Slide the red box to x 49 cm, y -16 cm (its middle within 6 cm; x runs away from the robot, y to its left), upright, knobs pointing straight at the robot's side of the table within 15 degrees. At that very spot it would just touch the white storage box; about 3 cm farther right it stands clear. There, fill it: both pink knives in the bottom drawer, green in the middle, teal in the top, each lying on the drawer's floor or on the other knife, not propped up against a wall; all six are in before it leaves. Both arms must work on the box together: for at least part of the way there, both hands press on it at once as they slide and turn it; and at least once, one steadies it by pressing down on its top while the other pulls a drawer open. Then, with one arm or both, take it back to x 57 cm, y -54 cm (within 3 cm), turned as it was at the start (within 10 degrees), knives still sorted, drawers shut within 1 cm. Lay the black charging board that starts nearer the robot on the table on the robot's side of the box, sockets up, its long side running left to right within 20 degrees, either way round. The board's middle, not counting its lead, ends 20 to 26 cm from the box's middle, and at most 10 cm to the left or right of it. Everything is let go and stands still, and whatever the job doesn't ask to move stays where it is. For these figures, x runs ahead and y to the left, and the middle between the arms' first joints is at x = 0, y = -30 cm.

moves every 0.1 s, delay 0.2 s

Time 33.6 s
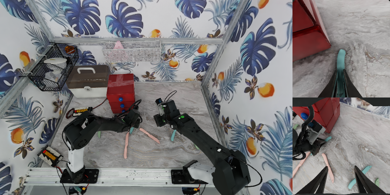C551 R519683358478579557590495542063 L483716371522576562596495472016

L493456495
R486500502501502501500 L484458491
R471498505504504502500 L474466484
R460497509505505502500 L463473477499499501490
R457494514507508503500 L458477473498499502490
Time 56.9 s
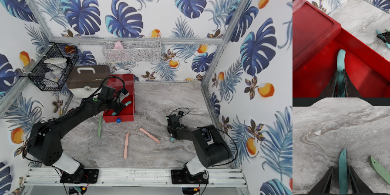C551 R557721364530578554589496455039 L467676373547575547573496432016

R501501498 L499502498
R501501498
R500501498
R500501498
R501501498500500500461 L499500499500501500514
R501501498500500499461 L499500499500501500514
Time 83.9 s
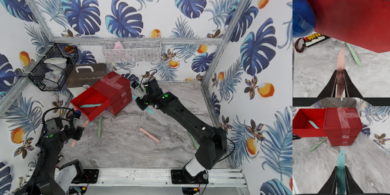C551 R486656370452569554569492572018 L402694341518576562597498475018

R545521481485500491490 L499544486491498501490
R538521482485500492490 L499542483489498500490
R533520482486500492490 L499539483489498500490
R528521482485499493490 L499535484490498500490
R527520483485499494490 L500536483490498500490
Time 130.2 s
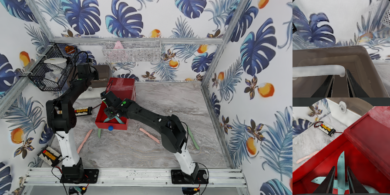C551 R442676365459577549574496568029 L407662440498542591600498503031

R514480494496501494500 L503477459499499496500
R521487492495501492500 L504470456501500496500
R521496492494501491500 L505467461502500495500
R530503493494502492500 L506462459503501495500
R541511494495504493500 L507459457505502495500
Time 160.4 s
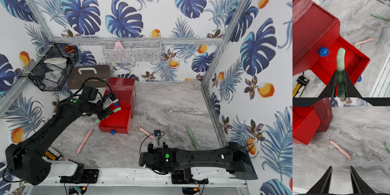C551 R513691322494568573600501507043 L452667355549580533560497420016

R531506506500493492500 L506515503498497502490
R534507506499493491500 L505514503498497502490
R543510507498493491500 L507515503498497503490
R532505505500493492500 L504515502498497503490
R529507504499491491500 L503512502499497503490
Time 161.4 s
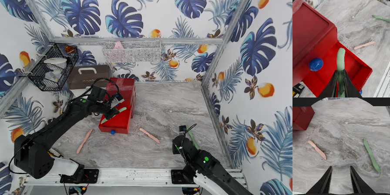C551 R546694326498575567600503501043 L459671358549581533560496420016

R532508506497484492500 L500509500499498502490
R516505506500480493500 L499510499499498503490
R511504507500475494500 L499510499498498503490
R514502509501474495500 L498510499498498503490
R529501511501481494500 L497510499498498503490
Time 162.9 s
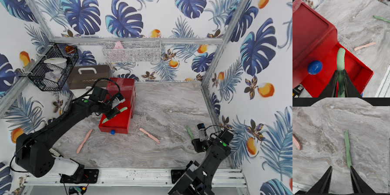C551 R574702326491586551599502515043 L460672358549581533561496421016

R516496508504494493500 L497508498499499502490
R513495508505494493500 L497508498499499502490
R510495507505494493500 L497508498499499502490
R509494507505494493500 L497508498499499502490
R508495507505495493500 L497508498499499502490
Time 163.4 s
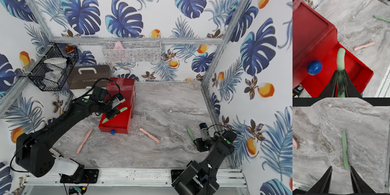C551 R577703327490587549599502517043 L460672358549581533561496421016

R508495507504495494500 L498506498
R507495506504496494500 L499502499
R507495506504496494500
R507495506504496494500
R508495506504496494500
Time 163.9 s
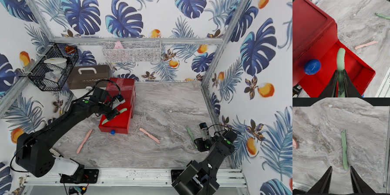C551 R578703327490586550598501518043 L460674358547582533562496421016

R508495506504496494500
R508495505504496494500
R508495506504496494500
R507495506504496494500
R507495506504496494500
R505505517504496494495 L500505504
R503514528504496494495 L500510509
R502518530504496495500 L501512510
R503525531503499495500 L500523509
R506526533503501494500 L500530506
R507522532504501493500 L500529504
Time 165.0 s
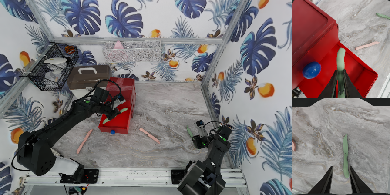C551 R575706333487586550597501523039 L460676359547582533562496421016

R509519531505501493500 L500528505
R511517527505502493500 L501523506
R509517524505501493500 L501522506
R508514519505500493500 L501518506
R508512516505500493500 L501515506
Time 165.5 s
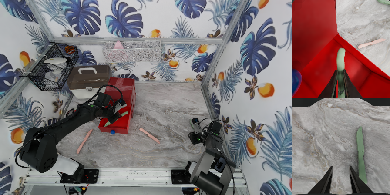C551 R574715342487586549597502523039 L460687359547582532562495422016

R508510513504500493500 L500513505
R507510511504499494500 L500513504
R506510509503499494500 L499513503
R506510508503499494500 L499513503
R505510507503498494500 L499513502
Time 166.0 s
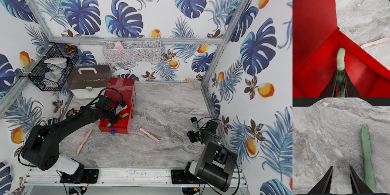C551 R574719346488585551598500521039 L460692360547582533562496421016

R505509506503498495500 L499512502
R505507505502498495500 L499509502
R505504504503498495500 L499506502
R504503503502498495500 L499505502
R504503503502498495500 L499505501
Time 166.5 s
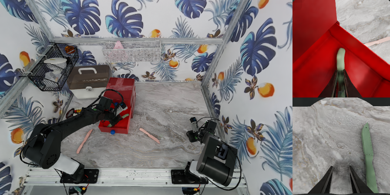C551 R574722347489585551598500521039 L461694360547582533562496421016

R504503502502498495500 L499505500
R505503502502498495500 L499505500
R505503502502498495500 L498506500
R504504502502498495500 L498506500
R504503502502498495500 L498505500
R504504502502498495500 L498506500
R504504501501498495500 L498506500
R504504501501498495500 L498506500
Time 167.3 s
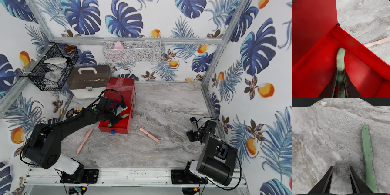C551 R574721348489585552598500521039 L461694361547581534562497421016

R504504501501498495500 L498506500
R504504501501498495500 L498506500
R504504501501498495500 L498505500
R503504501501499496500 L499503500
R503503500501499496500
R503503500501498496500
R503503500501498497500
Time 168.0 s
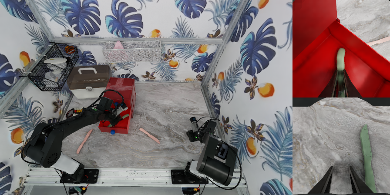C551 R575722348490585552598498521039 L461696361547582533562496421016

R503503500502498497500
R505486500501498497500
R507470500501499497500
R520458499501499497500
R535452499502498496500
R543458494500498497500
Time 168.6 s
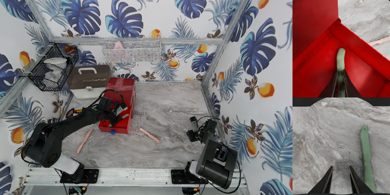C551 R575718348491585551598498521039 L460696361547582533562496421016

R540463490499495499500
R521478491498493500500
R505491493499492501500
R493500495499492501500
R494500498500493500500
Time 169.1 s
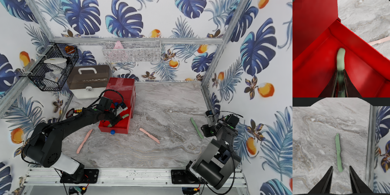C551 R593702348497584554599494514039 L460696361547582533562496421016

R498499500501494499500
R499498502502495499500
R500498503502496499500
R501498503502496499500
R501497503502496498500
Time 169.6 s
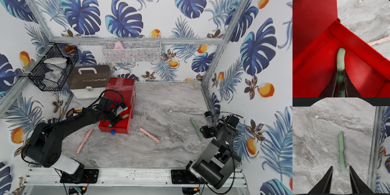C551 R591702346493586551598497518039 L460696361547582533561496421016

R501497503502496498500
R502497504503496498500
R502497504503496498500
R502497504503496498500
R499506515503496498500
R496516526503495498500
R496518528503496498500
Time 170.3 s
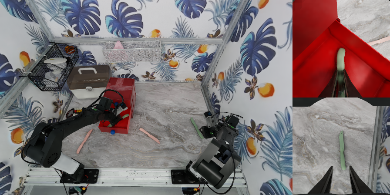C551 R591703346493586551598498518039 L460696361547582533561496421016

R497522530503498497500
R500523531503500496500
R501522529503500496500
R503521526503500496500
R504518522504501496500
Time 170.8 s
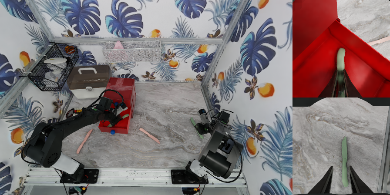C551 R587709354489586550597499524039 L460696361547582533561496421016

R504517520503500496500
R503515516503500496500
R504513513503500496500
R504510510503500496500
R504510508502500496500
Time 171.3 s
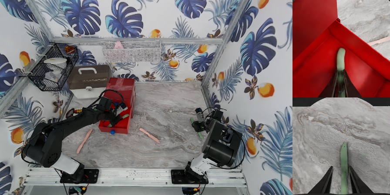C551 R585717362489585551597499524039 L460696361547582533561496421016

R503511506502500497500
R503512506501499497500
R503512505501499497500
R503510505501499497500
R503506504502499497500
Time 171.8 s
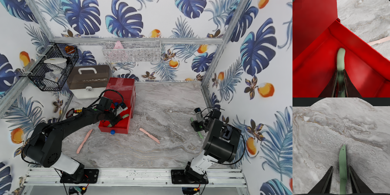C551 R585720364490585552597498523039 L460696361547582533561496421016

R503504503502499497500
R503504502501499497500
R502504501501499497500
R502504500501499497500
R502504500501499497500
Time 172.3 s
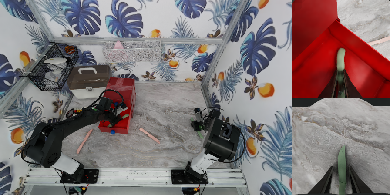C551 R586721366490585552597498523039 L460696361547582533561496421016

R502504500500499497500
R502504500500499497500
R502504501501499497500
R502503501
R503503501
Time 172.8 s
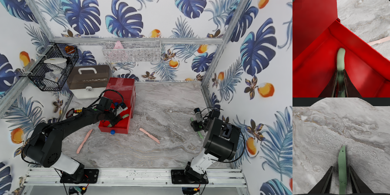C551 R585722366490585552597497522039 L460696361547582533561496421016

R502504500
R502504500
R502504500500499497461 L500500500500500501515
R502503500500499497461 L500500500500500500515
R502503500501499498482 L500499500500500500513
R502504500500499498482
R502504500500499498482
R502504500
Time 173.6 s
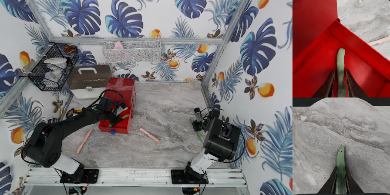C551 R586722366491585552597497522018 L460696361547582533561496421030

R502503500 L500492500
R502503500 L500484500
R502498500 L499469500
R502492500 L500454500
R502490500 L500452500
R498474499500498498490 L497447496501499500500
R494459500501497497490 L494445493
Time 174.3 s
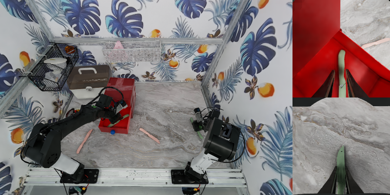C551 R585722365490585552597497522018 L461689362547582532562496421030

R483455501503496497490 L482455491499494500500
R472461500503494497490 L469467489500490500500
R464474496501494499490 L460481485499487500500
R461481493499495499490 L458493485498485500500
R462483492499496499490 L458501485498484500500
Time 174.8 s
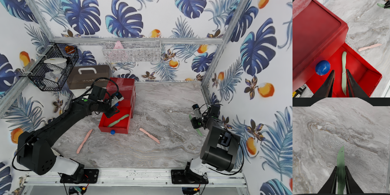C551 R578709365489584553596496528018 L456673362547580538566497425030

R462483491499496499490 L457505487499483500500
R475489492 L468503490500487501500
R475490493499498499490 L469501493501487501500
R473489493500498499490 L468501494502487500500
R465484494500496499490 L461503494502484500500
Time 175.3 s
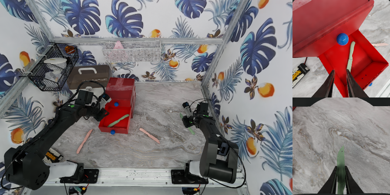C551 R562703363484584551593496536018 L441673358540580544578495438030

R475486496501498498490 L471500496503488500500
R476485497501498498490 L475498497504489500500
R474482499502498498490 L474498498504489500500
R466476500504497499490 L469500497504487500500
R476476504505498499490 L476498498503490501500
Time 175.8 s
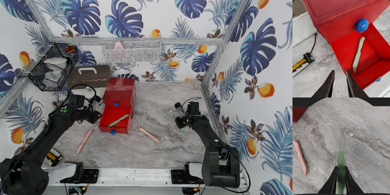C551 R548700359480586546591498542018 L430676356534580550587495450030

R477475505505499499490 L480497498503492501500
R474475504505499499490 L480498498503492501500
R465473502505497499490 L475500497503490500500
R475476504505498499490 L481498497503493500500
R476475505505499499490 L485497498504494500500
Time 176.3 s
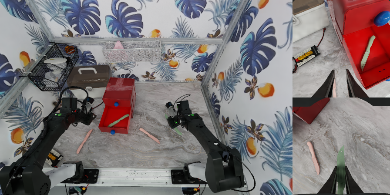C551 R534696357477587544587498549018 L420677355527579555592495462030

R474475505505499499490 L487496498504495500500
R464473503505497500490 L485498497503494500500
R474479505504498500490 L489496499503496500500
R475481505503499499490 L491496499503497500500
R472480504503498499490 L493496499503497500500
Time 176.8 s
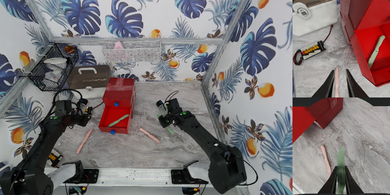C551 R522689355474586544584497554018 L413679354522579557595495470030

R463477503504496500490 L491497498503497500500
R473479504504498500490 L494496499503498500500
R474480505504499500490 L496496499503499500500
R471480504504499500490 L498495500503500500500
R462476503504497500490 L498496499503499501500
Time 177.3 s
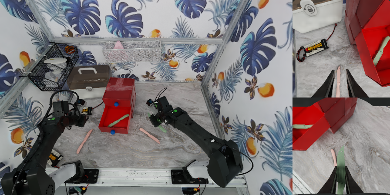C551 R508684354471586542580498560018 L409679353519579559597495475030

R472479504504497500490 L498495500503500501500
R473479505504498500490 L499495499
R471480505504498500490 L499495500
R461479503504497500490 L500495500
R471482504504498501490 L500495500
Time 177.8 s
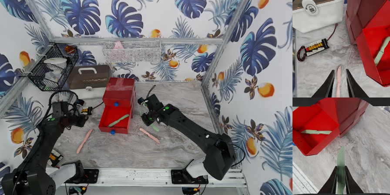C551 R495679352469586541577497564018 L409679353519578559597495476030

R472486506504499501490 L500495500
R470488508504500500490 L500495500
R463488509504500500490 L500495500
R458490509504500501490 L500495500
R459492510504502501490 L500496500
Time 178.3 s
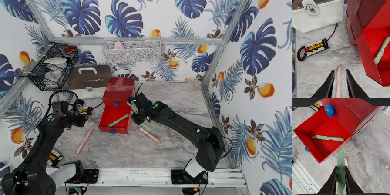C551 R481675351467586539573497568018 L408679353519578560597495476030

R464493511504502501490 L500497500
R462493511504502501490
R461494511504502501490
R463493512504502501490
R465497514504502501490
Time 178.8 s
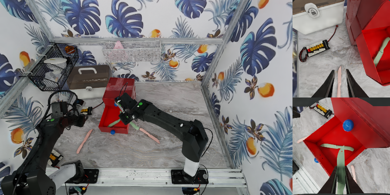C551 R465676352467586538572497569018 L408678353519577561597496476030

R470499516504503501490
R472500517504503501490
R481499514504502501490
R484498513504501501490
R486497513505501501490
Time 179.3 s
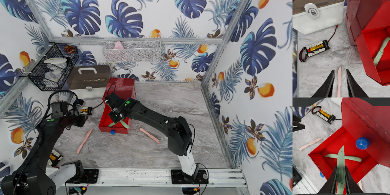C551 R452678355467586538573498568018 L408678353519577561597496476030

R485496515505501501490
R486498514505501501490
R488499512504501501490
R489498511504501501490
R489497511504500501490
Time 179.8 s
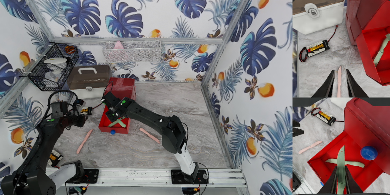C551 R447680358467586539574498568018 L408678353519577561597496475030

R488496511504500501490
R490496510504500501490
R493496509504500501490
R495496507504500500490
R496495507504500501490
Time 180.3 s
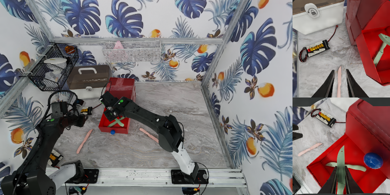C551 R445681360467586539574498567018 L408678353519577561597496475030

R496495507504500501490
R496495507504500501490
R495495507504500501490
R496495507504500501490
R496495507504500501490
R496495507504500501490
R495495507504500501490
R496495507504500501490
R496495507504500501490
R496496506504500501490
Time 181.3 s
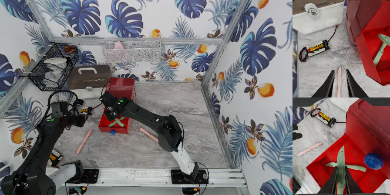C551 R444681360467586539574498567018 L408678353519577561597496475030

R496496506504500501490
R496496506504500501490
R496496506504500501490
R496496506504500501490
R496496505503500501490
R496496504503500501490
R496496504
R496496504
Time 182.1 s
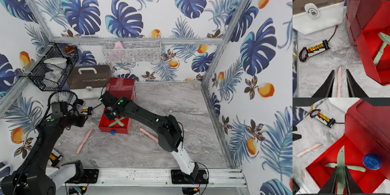C551 R444681360468586540574497567018 L408678353519577561597496475030

R496496504
R496497504
R496497504
R496497504
R497497503
R497497503
R497497503
R497497503
R497497503
R497497503
R497497503
R497497503
R498498502
hold
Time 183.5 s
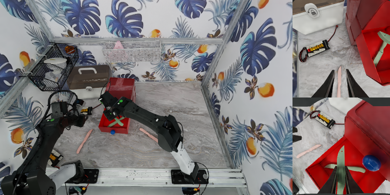C551 R444680361468585541575496567018 L408678353519577561597496475030

hold
hold
R500506505
R501511510
R501522510
R502532509
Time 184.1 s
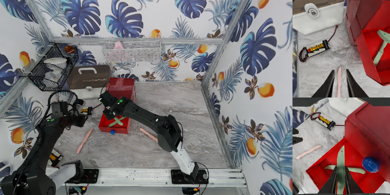C551 R443680362467584542574496567018 L408678353519577561597496475030

R503538505
R503535504
R502528504
R501521504
R502518503
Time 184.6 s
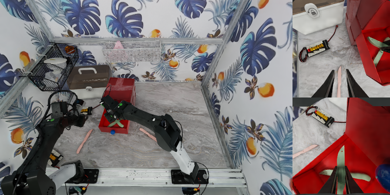C551 R443690363467584542574495567018 L408678353519577561597496475030

R502517503
R504518502
R504519501
R505519501
R505519501
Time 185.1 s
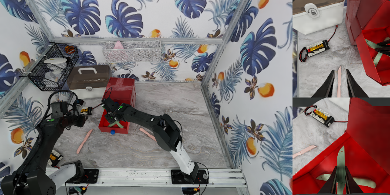C551 R442693364466583543574495567018 L408678353519577561597496475030

R505517501
R506515500
R506512500
R506511500
R506510500
